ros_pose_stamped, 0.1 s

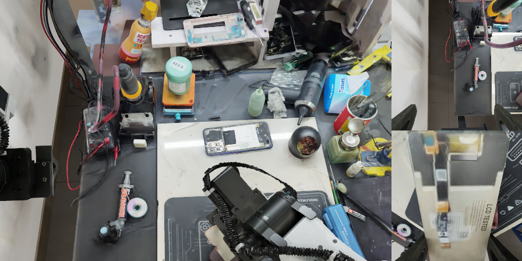R 210 -62 91, 16 13 -98, -80 -56 -20, 70. L 279 268 303, 47 -2 -88, -2 -100 1, 94. Camera 61 17 811, 47 -2 -88, -5 -100 0
right_pose: {position: {x: 0.2104, y: -0.0623, z: 0.0913}, orientation: {x: -0.882, y: 0.460, z: -0.042, w: 0.093}}
right_gripper: {position: 0.0700}
left_pose: {position: {x: 0.2788, y: 0.2683, z: 0.3034}, orientation: {x: 0.970, y: -0.007, z: 0.243, w: 0.008}}
left_gripper: {position: 0.0940}

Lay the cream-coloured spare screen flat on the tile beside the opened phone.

right_pose: {position: {x: 0.2197, y: -0.0569, z: 0.1386}, orientation: {x: -0.893, y: 0.414, z: -0.082, w: 0.157}}
right_gripper: {position: 0.0590}
